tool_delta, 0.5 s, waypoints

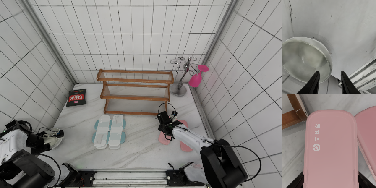R 191 756 333, 23 87 43, 88 0 -47, 72. L -534 698 202, -6 99 12, 50 13 -86, 40. Camera 791, 0 76 65, 100 0 0

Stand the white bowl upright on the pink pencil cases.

R512488460505501489459 L496502532502499501499
